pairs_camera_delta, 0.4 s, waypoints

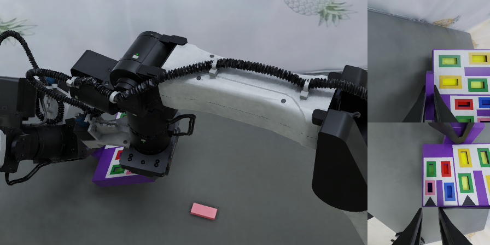R -46 67 784, 0 52 85, 24 -83 51, 29. L -155 33 896, 62 2 79, 78 -14 -61, 12. Camera 808, 0 -58 -81

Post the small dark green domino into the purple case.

R: position x=+33 y=-5 z=-16 rotation rx=-0.2 ry=-1.3 rz=+0.9 grip=+1 | L: position x=+0 y=+0 z=+0 rotation rx=-0.2 ry=+0.0 rz=-0.2 grip=-12
